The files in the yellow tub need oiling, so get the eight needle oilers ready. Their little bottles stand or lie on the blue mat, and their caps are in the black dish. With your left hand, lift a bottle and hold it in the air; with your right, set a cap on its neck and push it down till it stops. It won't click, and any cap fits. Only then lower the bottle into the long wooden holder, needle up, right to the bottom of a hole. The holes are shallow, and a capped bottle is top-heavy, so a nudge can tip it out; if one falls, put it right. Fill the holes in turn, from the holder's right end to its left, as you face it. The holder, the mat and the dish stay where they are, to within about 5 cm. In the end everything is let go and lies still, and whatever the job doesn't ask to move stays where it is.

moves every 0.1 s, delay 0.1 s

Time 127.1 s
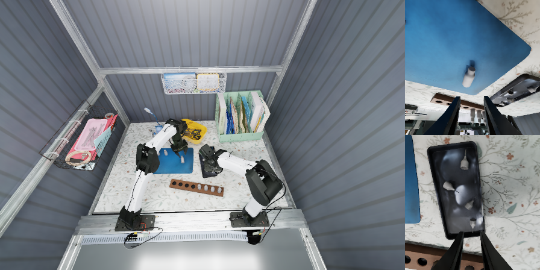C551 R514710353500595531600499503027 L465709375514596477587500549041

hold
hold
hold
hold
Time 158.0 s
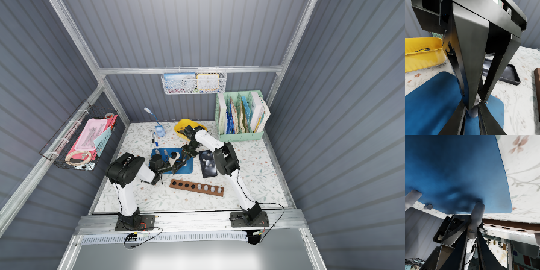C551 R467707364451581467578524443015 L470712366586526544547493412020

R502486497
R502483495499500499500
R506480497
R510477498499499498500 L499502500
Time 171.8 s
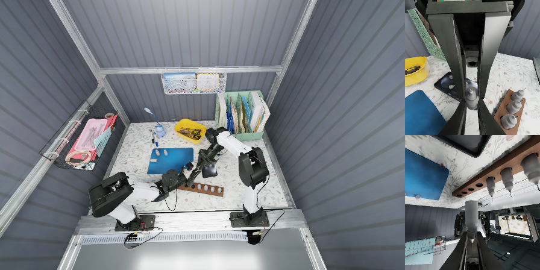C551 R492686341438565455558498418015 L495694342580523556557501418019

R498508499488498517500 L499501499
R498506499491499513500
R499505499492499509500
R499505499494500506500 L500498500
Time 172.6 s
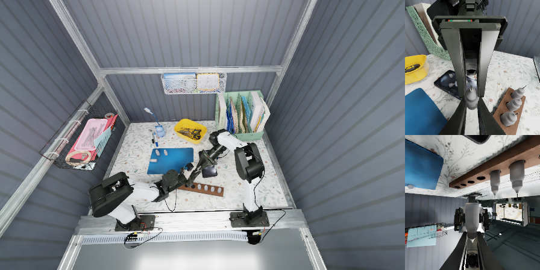C551 R492687341430548448560501420015 L494695342579525556557501418019

R499504500495501501500 L501497501
R500503500 L501497501
R500503500 L501496501
R501503501 L501496501
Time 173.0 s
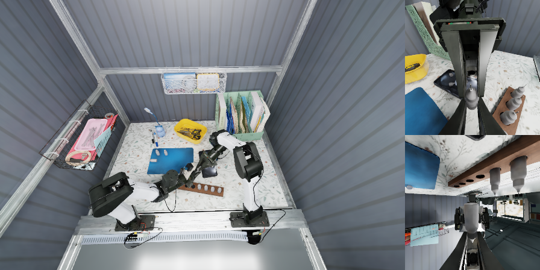C551 R492688340428544447559498419015 L494695341579525556557501418019

R501503501 L501496501
R501503501 L501496501
R500502500 L501496501
R501502501 L501496501
R501502501 L501496501
R501502501 L501496501
R500502500 L501496501
L501496501
R501502501 L501496501
R501502501 L502496501
R501502501 L501496501
L501496501
L501496501
L501496501
L501496501
L501497501
R500501500501499500514 L501497501
R500501500501499500513 L501497501
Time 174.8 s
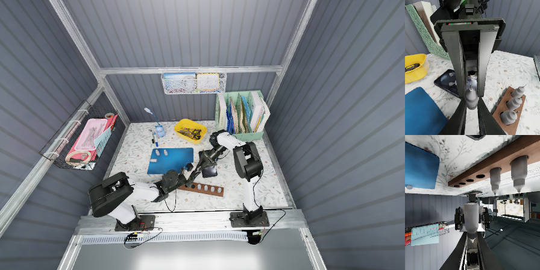C551 R492688340428544446559498419017 L494695341579525556557501418019

R500500500501500500509 L501498500
R499496499
R499496499
R499495498
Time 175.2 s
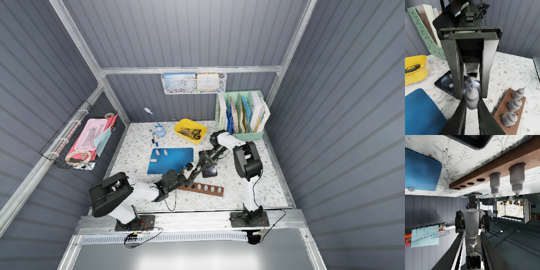C551 R492690341428545447559498419027 L494694342579524556557501418019

R505494499502497501500
R510492501504495501500
R516495507516488502500 L495505502497496501500
R519499512525483504500 L490512503493492504500
R518506517532478505500 L479521500487484506500
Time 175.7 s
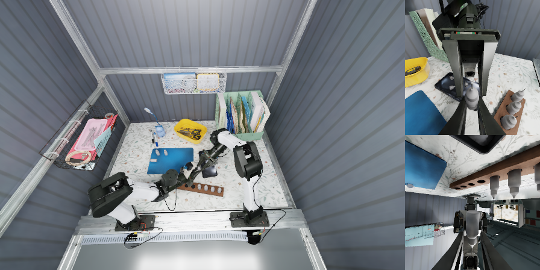C551 R494689343432550447564507424027 L495692342580521556558501418019

R516508518536475506500 L469533496481478510500
R513508518537472507500 L462545490478473513500
R511508520538471507500 L456556487476470515500
R508507523539469507500 L457563488477469516500
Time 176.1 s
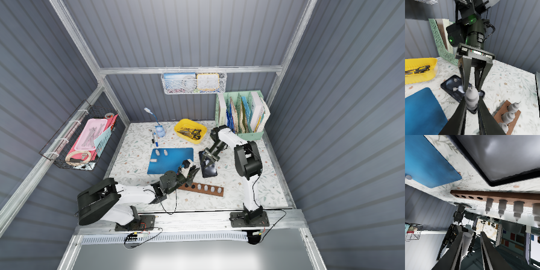C551 R499693348442566452579532448027 L492684341572519566569491428019

R507507525539469506500 L457566490480468516500
R505506526539468506500 L460566491484468517500
R503504527539467505500 L464561492488469516500
R501502528540466504500 L468558491493470516500
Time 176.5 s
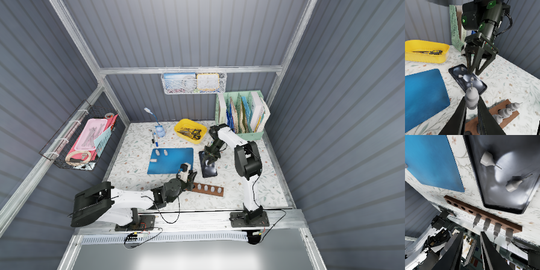C551 R502698354453580462588546488027 L488690337556528578583482447019

R499500530541465504500 L470553491497471515500
R497499531542465503500 L473549486501474514500
R497498530542465502500 L475545484503476513500
R497498531541465500500 L478545483504482513500
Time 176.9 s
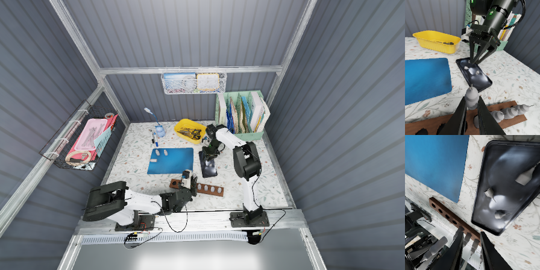C551 R503703362464591478585542533027 L489697332539531587592481465019

R496498534541465498500 L479545485504488514500
R495499535540466497500 L476543491502492517500
R495499534538467496500 L476539496501495518500
R494497529532472497500 L476533499500496517500
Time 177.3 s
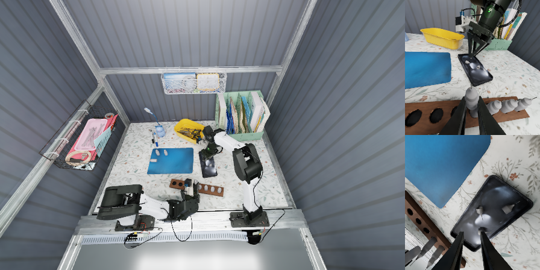C551 R504709368473596499569520569027 L490703327533529590594482471019

R493495526527476498500 L476530500500496517500
R493493515518485501500 L476529500500496517500
R494493506510491503500 L476529500500497517500
R494488502506495504500 L476529500500497518500
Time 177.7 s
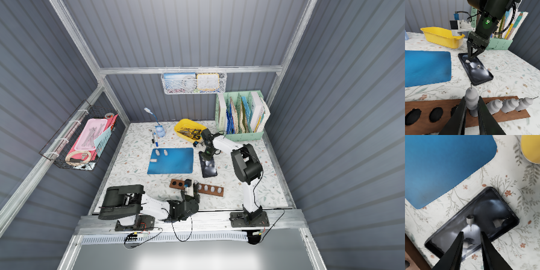C551 R504714372478597511554502584027 L490704327533529590594481472019

R493484503505497505500 L476529500500497518500
R492482504505498506500 L477527500500497517500
R493483503504498505500 L479523499500498515500
R493483502504498505500 L484516499500498512500
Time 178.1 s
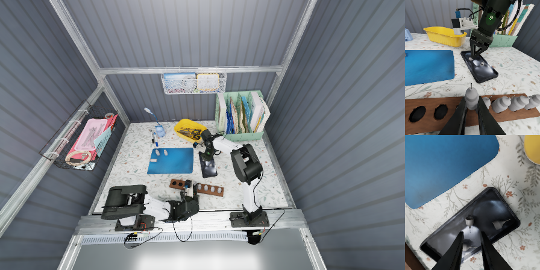C551 R504715373479597512552501585027 L487708327529531591596488473019

R493483501503498505500 L490510499500499508500
R494484501503499505500 L495505499500500505500
R494489500502499504500 L498503499
R496495500500499503500
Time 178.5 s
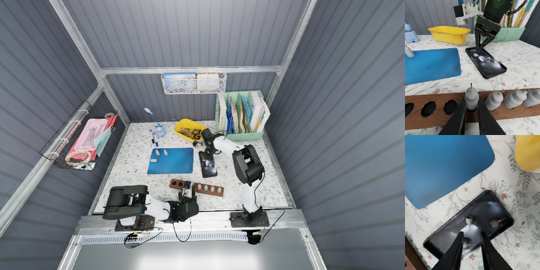C551 R503712373476596515551499586027 L484711327526533591597495474019

R497501498
R499503499
R500503499
R501503500
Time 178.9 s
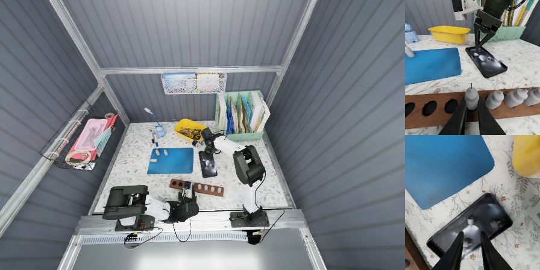C551 R502710373474595516551500586027 L484711327526533591597496474019

R501503500
R501503500
R501503500
R501503500
R501503500
R501502500
R501502500
R501502500
R501502500
hold
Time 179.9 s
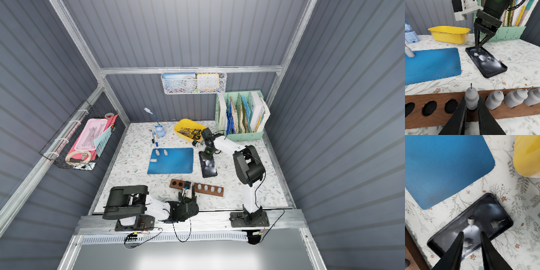C551 R502711373473595515551500586027 L484711327526533591597496474019

hold
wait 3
L500501501
L501503501
L500506501499500502500
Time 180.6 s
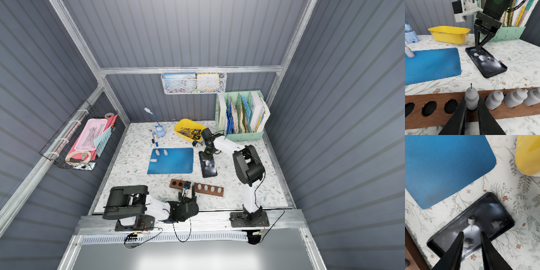C551 R502711373474595514550501586027 L484711327526533591597496474019

L499507501
L500507501499500503500
L500509500499500503500
L501508500499500503500
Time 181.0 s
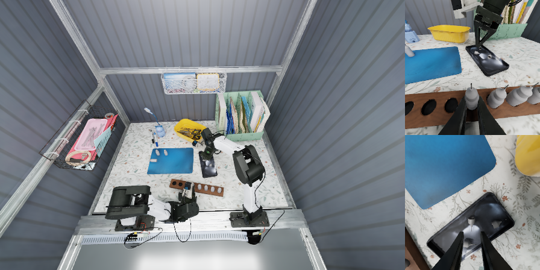C551 R502711373474595514551501586027 L484713327525533591597498474019

L501507500499500503500
L502505501
L502504501
L502503501
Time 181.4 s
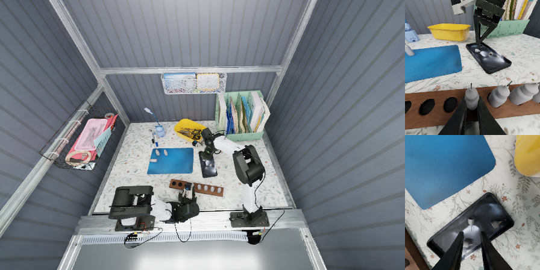C551 R502711373474595515551501586027 L483715326524534591597501474019

L502501501
L502501501
L502501501
L502501500
L502501500
L501501500
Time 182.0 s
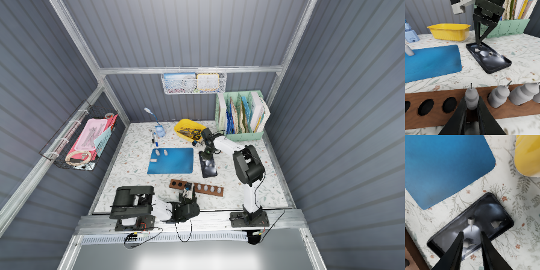C551 R502711373474595515551501586027 L484715327524534591597501474019

L501501500
hold
hold
hold
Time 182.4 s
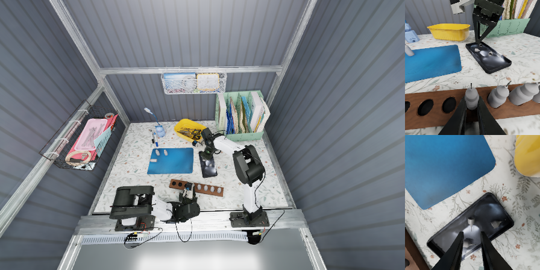C551 R502711373474595515551501586027 L484715327524534591597501474019

hold
L501501499500500500515
L501501499500500500515
L500500500500500500510
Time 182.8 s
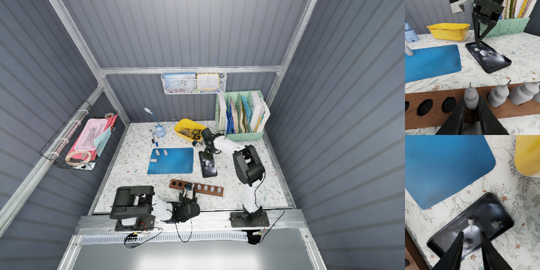C551 R502711373474595515551501586027 L484716326524535591596502474029

L500497501
L500496501
L500496501
L498494495500501498500
L496492489500503498500
L486488474498508498508
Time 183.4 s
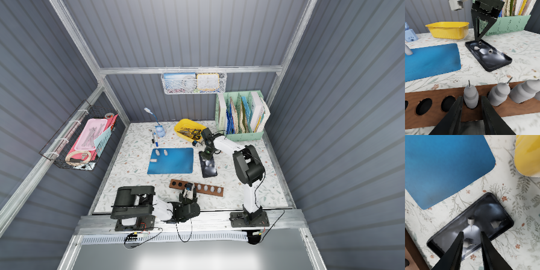C551 R502711373474595515551501586027 L484716326524536590596502473033

L476486462496513499508
L469487466491510501500
L467491477486504504500
L467495491483496506500
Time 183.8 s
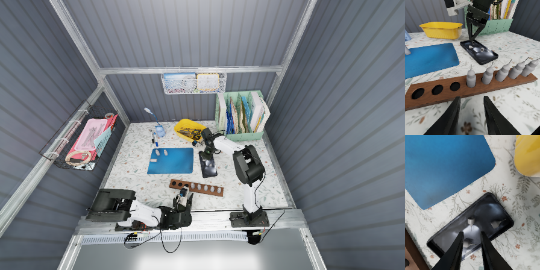C551 R502711373474595515551501586027 L479710315537539585592496462041

L464499499481491509500
L462498505478486510500
L457496509476483510500
L452496513472479509500
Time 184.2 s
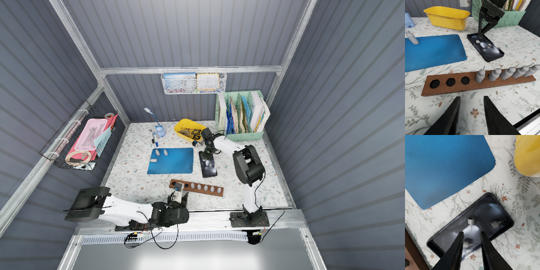C551 R502711373474595515551501586027 L472705316529554579595491471041

L449498515470476507500
L452503519468473504500
L457507520467473501500
L462511524467473496500
